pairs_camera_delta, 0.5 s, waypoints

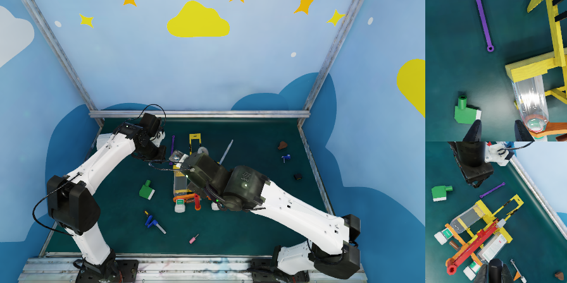R -48 87 630, -36 -13 92, 58 -81 11, 12. L -221 74 848, 12 41 90, 98 10 -17, 32. Camera 871, 0 -63 -78

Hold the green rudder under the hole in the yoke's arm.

R: position x=+3 y=-15 z=-11 rotation rx=-5.0 ry=-4.5 rz=+19.7 grip=-12 | L: position x=-59 y=+65 z=+46 rotation rx=-15.5 ry=-1.4 rz=+13.2 grip=+1
